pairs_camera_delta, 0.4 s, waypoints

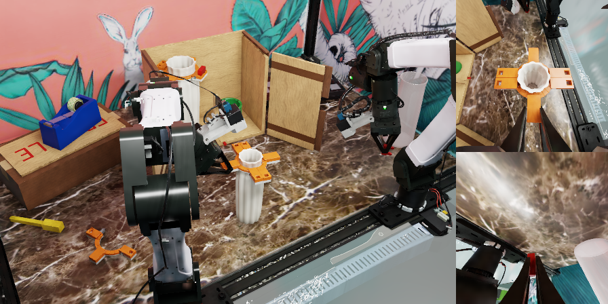R 391 -12 1178, 19 83 52, 23 -55 80, 10. L -8 28 977, 65 42 64, 36 57 -74, 20. Camera 797, 0 -78 -62

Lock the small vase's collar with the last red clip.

R: position x=-103 y=-20 z=-88 rotation rx=+0.8 ry=-21.0 rz=+20.7 grip=-10 | L: position x=+0 y=+0 z=+0 rotation rx=-0.1 ry=+0.0 rz=+0.0 grip=-12
